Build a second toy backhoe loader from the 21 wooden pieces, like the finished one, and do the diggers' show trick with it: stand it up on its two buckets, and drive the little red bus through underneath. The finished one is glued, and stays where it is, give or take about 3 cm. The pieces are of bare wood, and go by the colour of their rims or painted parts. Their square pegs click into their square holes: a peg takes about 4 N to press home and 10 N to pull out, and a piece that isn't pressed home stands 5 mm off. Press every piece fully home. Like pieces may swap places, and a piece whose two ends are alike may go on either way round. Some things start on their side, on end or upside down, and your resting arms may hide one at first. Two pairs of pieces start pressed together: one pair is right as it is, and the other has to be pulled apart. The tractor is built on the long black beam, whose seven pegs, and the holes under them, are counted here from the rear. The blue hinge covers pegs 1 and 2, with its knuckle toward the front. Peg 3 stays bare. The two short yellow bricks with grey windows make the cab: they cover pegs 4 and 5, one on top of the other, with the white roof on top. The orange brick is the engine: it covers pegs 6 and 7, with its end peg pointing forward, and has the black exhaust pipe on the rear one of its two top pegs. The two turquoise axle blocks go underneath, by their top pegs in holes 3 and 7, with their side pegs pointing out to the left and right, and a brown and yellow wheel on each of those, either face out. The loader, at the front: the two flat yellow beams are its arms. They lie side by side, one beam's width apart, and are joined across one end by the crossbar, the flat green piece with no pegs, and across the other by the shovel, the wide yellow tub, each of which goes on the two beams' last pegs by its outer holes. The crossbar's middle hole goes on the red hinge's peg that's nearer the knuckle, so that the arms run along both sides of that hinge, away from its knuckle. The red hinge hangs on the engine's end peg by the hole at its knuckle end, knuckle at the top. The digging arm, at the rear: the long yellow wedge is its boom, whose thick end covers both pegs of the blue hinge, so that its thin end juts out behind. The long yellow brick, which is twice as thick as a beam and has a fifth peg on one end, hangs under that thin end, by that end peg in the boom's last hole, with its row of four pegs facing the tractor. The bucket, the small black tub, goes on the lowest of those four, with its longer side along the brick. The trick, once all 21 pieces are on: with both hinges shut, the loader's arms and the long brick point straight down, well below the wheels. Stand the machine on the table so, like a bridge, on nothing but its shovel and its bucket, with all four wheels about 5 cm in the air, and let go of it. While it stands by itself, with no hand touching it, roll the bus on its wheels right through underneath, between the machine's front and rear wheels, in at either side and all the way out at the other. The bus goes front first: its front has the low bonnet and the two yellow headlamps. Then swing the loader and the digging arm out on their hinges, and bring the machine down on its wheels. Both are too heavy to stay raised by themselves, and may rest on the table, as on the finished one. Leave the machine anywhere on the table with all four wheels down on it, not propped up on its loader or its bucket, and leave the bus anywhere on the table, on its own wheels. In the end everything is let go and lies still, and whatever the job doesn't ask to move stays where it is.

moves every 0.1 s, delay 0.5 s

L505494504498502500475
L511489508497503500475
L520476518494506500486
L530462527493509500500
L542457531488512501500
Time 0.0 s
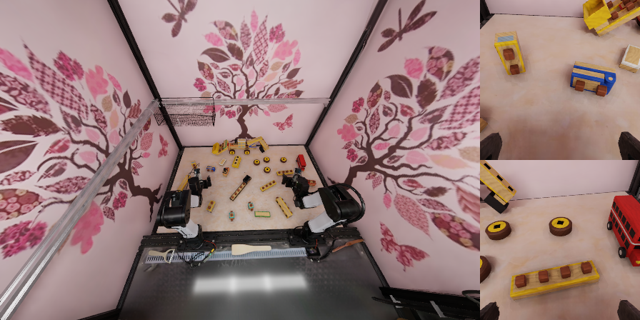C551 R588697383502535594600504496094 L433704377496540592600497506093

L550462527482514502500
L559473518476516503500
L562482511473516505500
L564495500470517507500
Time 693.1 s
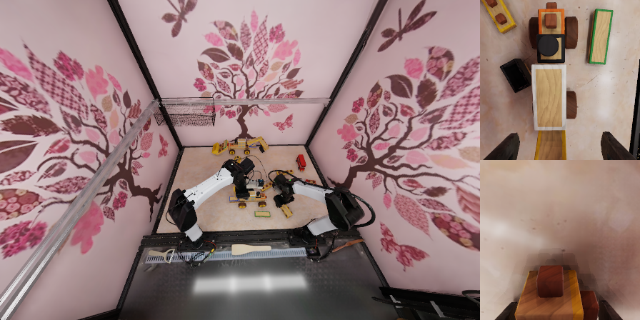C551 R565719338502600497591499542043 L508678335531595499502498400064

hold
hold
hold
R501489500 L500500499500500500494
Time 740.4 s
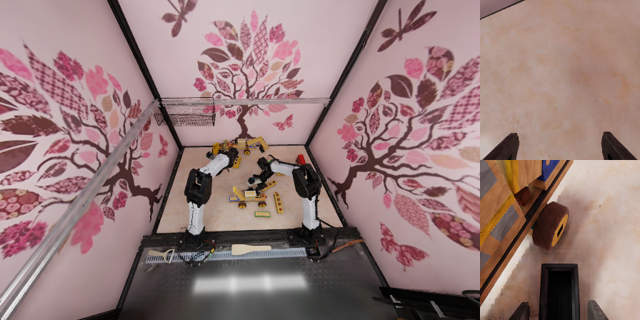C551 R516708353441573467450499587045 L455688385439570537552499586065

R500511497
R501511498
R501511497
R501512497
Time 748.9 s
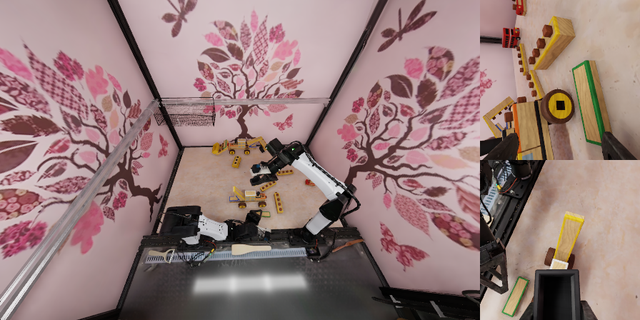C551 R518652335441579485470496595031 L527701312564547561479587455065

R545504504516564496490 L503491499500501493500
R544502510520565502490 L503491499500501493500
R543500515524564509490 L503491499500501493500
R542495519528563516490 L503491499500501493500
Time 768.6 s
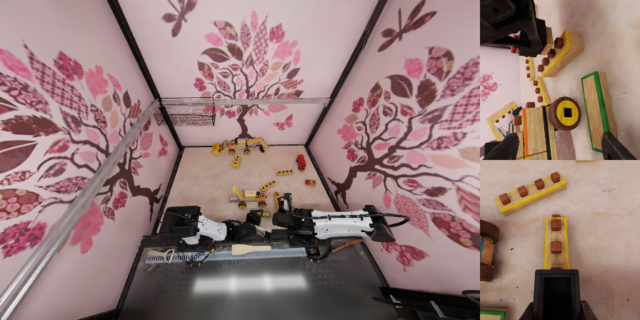C551 R562698327500572570600499501031 L529699311569542559485588455065

R498504495497498500490
R498504495497498500490
R498504495497498500490
R498504495497499500490
R498504495497498500490
R499503496
R499502497
R499502497
R499502497
R499502498
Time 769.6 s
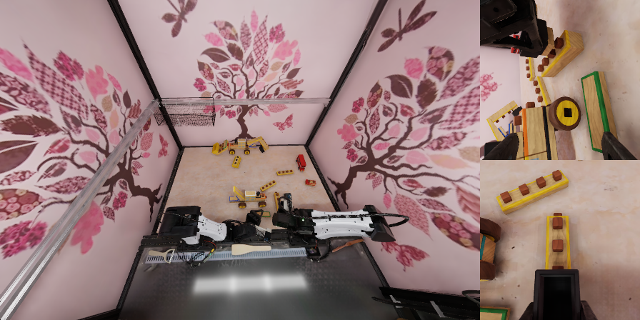C551 R562699327499572569600499502031 L529699311569542559485588455065

R499502498
R499502498
R499502498
R499502498
R499501498
hold
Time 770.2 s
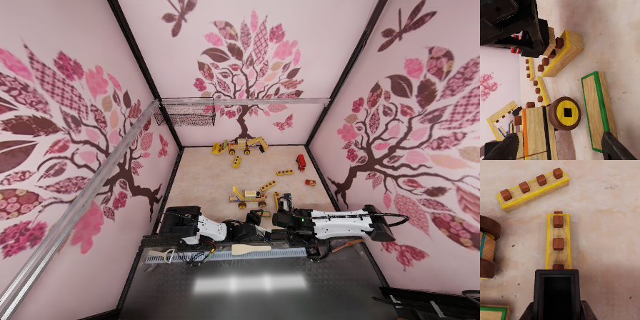C551 R562699327499573569600499503031 L529699311569542559485588455065

hold
hold
hold
hold
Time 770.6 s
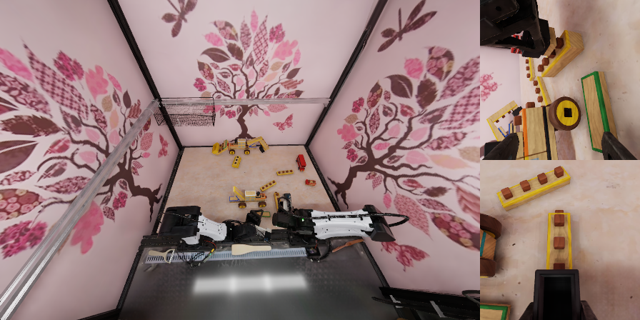C551 R562699327499573568600499503031 L529699311569542559485588455065

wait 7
R502501501500501500490
R503501501501502500490
R503501501
R503501501
R502501501
R502501501
R502501501
R502500501
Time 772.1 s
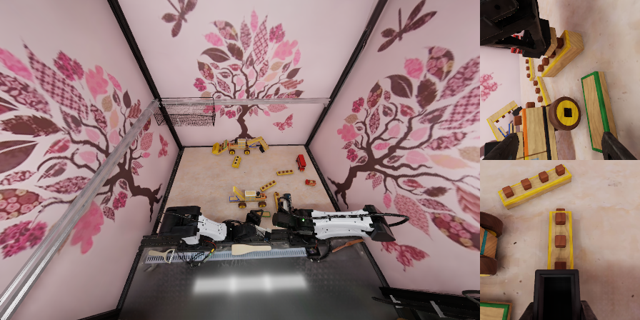C551 R561699326498574568600500503031 L529699311569542559485588455065

R502500501
R501500502
R501500502
R501500502
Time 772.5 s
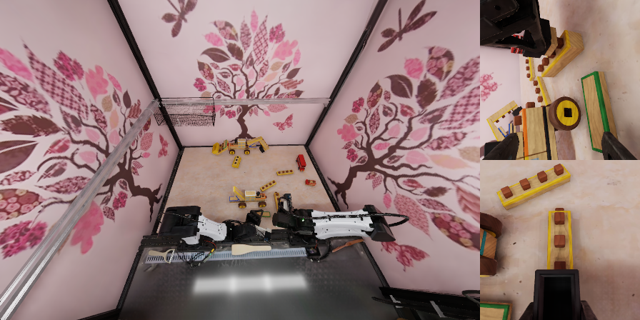C551 R562699326498574568600501502031 L529699311569542559485588455065

R502500501
R502500501
R502500501
R502500501
R501500502
R501500502
hold
R501500501
R502500501
R502499501
R501499502
R501499502
R500499502
hold
R501499501
R501499501
hold
R499499501501499500490
R499500501
R499502501
R499503501
R499503501
R499503501
R499505500
R499506500
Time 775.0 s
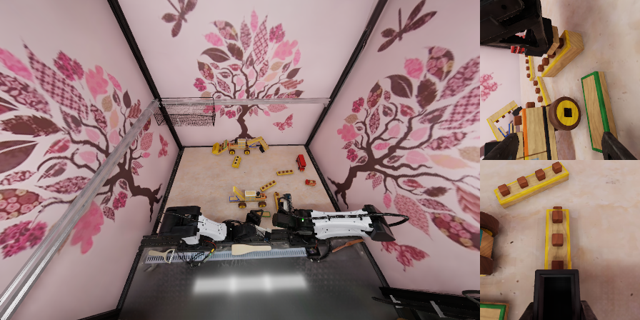C551 R562700326499574567600499502031 L529699311569542559485588455065

R499505500
R498503500
R498502500
R498502500
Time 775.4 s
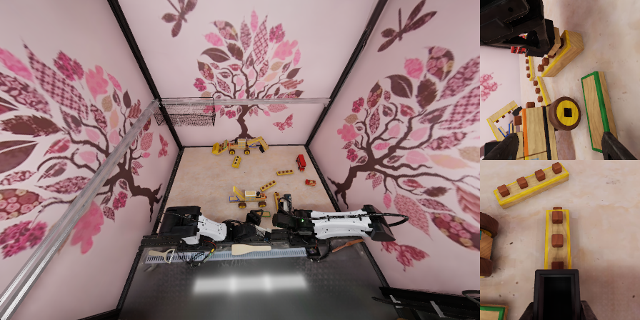C551 R562701326499573568600500502031 L529699311569542559485588455065

R498502500
R498502500
R499502500
R499502499
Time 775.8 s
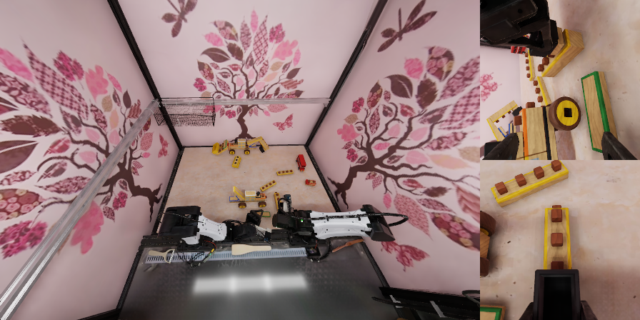C551 R562702326499573568600499502031 L529699311569542559485588455065

hold
hold
hold
hold
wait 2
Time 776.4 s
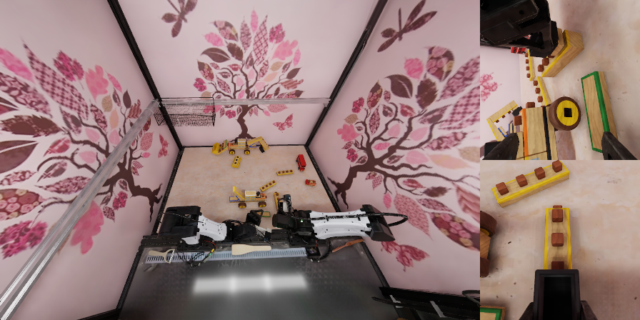C551 R562702327499573569600499503031 L529699311569542559485588455065

R502509496496499499490
R504516493492499498490
R506522489488498497490
R507525484485498496490
R509527482484498495490
R510530479482498495490
R510529479482498495490
R510529479482498495490
R505513491492500499490
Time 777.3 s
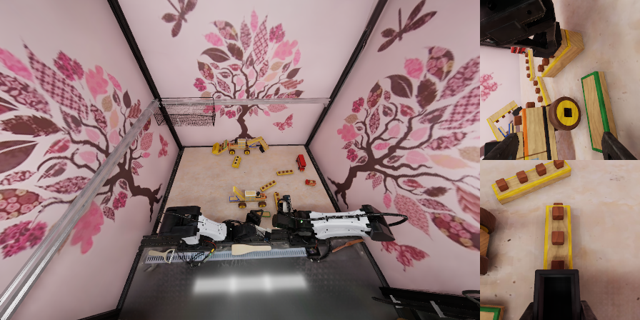C551 R562703326498573568600499504031 L529699311569542559485588455065

R500496503501502502490
R500497502
R500498501
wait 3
R500488501 L501500500500499500493
R501478501 L501500499500499500493
R500463501
R499450502
R497440503500503504490
R497437503498504505490
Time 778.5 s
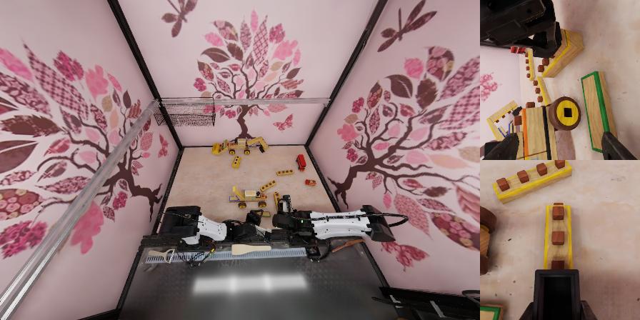C551 R562703326498573568600499504031 L529699311569542559485588455062

R491431503495506510490
R485427503493507514490
R477428504491507518490
R472430504490507522490
